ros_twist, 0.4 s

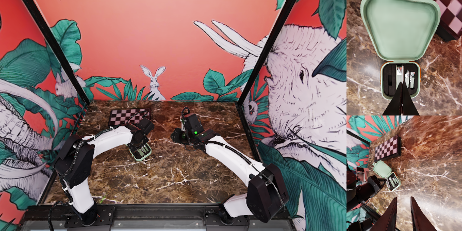R 323 -72 184, 48 48 -74, 7 -86 -51, 25. L 342 132 69, 34 16 -93, 63 -77 10, 2. Camera -105 -49 869, 64 -2 -77, -1 -100 2

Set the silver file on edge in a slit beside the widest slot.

right_twist: {linear: {x: -0.001, y: 0.001, z: 0.000}, angular: {x: 0.02, y: 0.01, z: 0.01}}
right_gripper: {position: 0.026}
left_twist: {linear: {x: -0.001, y: 0.001, z: -0.002}, angular: {x: 0.01, y: -0.01, z: 0.00}}
left_gripper: {position: 0.001}
